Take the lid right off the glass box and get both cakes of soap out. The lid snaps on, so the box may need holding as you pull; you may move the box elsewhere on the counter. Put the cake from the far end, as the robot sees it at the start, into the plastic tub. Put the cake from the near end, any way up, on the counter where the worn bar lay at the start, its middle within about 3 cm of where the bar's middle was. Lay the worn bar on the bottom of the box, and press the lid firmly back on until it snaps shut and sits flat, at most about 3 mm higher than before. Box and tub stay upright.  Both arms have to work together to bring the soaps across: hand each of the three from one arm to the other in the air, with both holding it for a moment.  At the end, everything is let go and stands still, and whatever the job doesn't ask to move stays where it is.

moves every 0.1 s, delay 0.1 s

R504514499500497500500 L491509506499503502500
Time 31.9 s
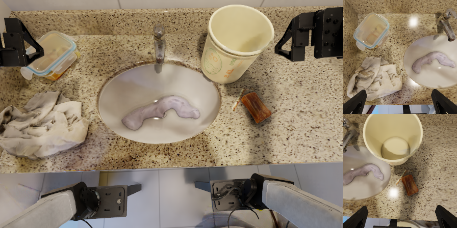C569 R565565311495587549600501508094 L431564305499586550600500503095

R508528497500494500500 L482519512499505504500
R510538496501491500500 L474527518498508506500
R509535498503488500500 L472530522499510506500
R507530502506486500500 L472526525501512507500
R507530503507485500500 L473525526502513507500
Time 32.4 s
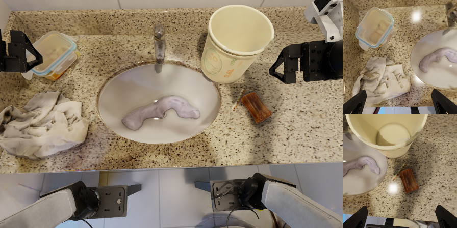C569 R570581307492590543599502514094 L422574309497589545600505497095

R507532503507485500500 L473524526502514508500
R507532503507485500500 L473525526502514508500
R506531504507484500495 L473525526502514507495
R507531504507484500495 L472525525502513507495
R507532503507484500495 L472525525501513507495
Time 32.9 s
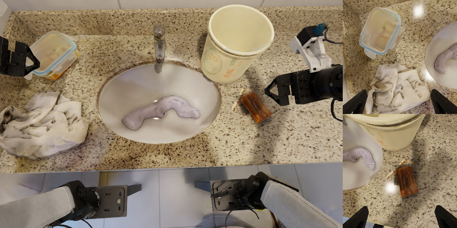C569 R575598305486590542596503526090 L411585317495590544598513484090

R507534503506485500500 L472526525501513507500
R505530504506486500500 L472527525501513507500
R504526504505487501500 L472527524501513507500
R502519505505489501500 L472528523501513507500
R501515504505490501500 L472528523501513507500
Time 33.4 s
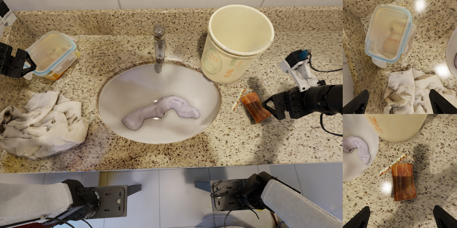C569 R579611304482589542593501538088 L400597324493590542593521471088

R500514503504491501500 L472527523501512507500
R499514501503492502500 L472526523501512507500
R498510501502494502500 L480515518502509506500
R497511501502494503500 L481509517503508505500
R498512500502494503500 L482504517504507506500
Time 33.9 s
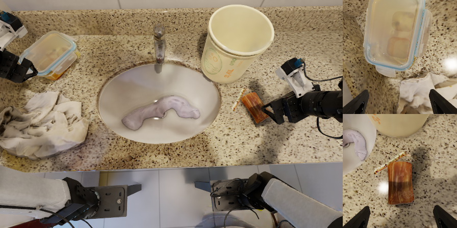C569 R581616305480588543590499544088 L392609330492591541588525460088

R497510500501495503500 L481505517503507505495
R495506500501496503500 L482508515502506504495
R494501501502497503500 L487504511502504503500
R494501500501498504500 L488503509502504503500
R493501499501498504500 L489501509502503503500
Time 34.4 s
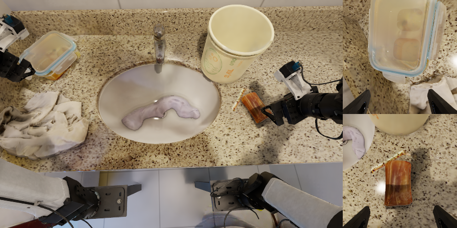C569 R582618305480588543589498546088 L387612333491590542585529455083

R493501499501498504500 L488503509501503502500
R494501498500498504500 L490502508
R496500499 L490502507501502502500
R497500499 L491502506501502502500
R498500499 L490503507501502502500
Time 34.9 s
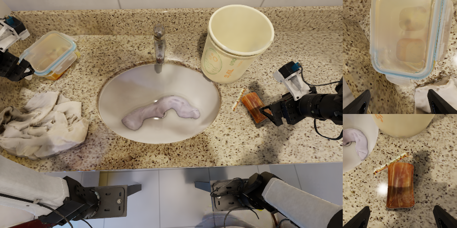C569 R581618305476587544588500548088 L385614335490590542582531453083

L489504507501502502500
L490502506
L492499505
L493497504
L494497504
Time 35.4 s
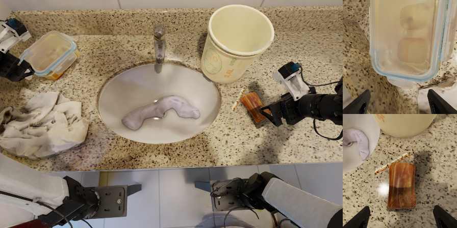C569 R580619305475587543588501548088 L384615336490590542581532451083

L494498503
L494498503
R501499501 L495499503
R501499501 L497500502
hold
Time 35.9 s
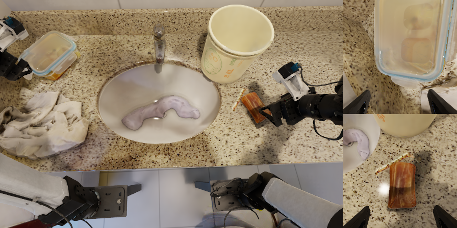C569 R580619305475587543588502548088 L382615337489590543581533452083

R501499501
R501499501
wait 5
R500514502500501499500 L498513496496500502500
R500528504 L495526492491500505500
R498539504500502499500 L494531490490499506495
R497545505 L495531489489499506495
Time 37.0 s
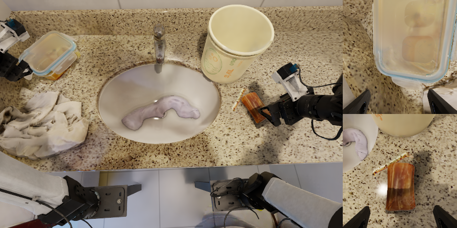C569 R580624305475587542588502547088 L380619337487591540580533451081

R499533507 L497528490491499504500
R502523509502502498500 L498524494493500504500
R503515507502502497500 L500523496495500503500
R501514505501502498500 L501524498495500502500
R499513501 L502521499496500501500
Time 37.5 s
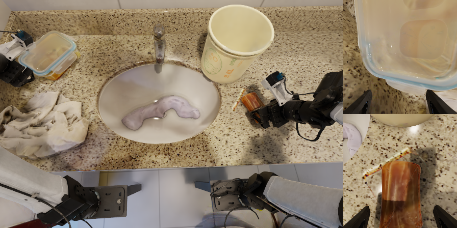C569 R580632307476587544588501547088 L378626335483592534580533449079

R498511499 L502520500497500501500
R498509497 L500517498497500501500
R497508496 L500515497497500501500
R497508496499501500475 L500513495497499501500
R497508495498501500475 L500513495497499501500
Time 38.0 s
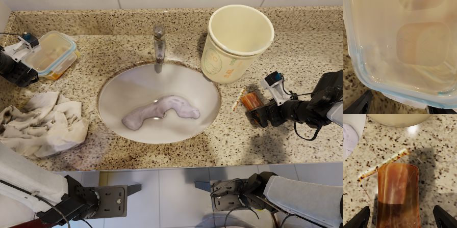C569 R580634308477586545589500546076 L379628337484592534578533448078

R497507495498501500474 L500513495497499501488
R498506496499501500486 L500513495497498501488
R498502497499500500488 L501511495497499500471
R498499497499500500489 L502509495498499500477
R506488499499501500489 L502507496498499500488
